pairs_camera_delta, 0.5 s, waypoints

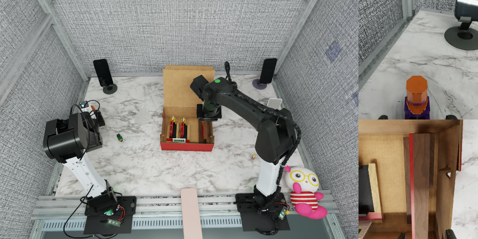R 125 2 871, 2 42 91, 100 2 -4, 30. L -437 -31 983, -31 -54 78, 94 -28 18, 48. Camera 856, 0 -55 -84

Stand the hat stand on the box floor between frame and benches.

R: position x=+10 y=-10 z=+0 rotation rx=+0.2 ry=+0.4 rz=+2.6 grip=+1 | L: position x=+0 y=+0 z=+0 grip=+1
